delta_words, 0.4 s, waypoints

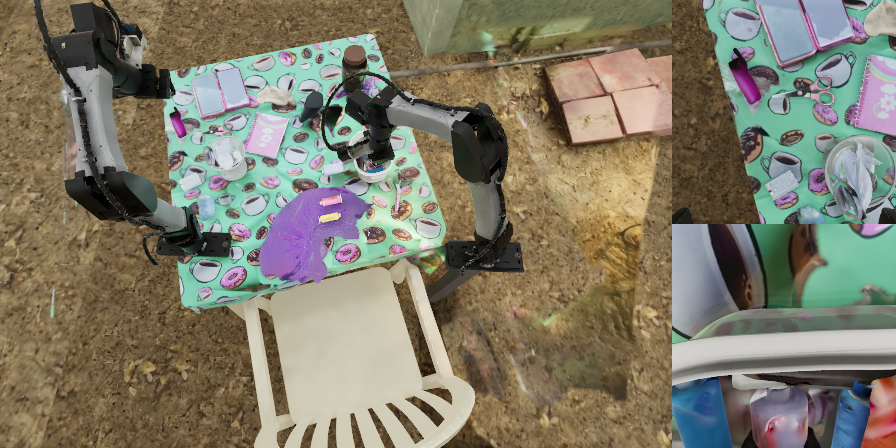R 118 946 563, 3 100 -2, -21 3 98, 20. L -427 696 601, 2 89 45, 100 -2 -2, 93. Camera 997, 0 93 36, 100 0 0

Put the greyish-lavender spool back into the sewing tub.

R left 3 up 2 tipaway 1 tipleft 1 open 15 L right 0
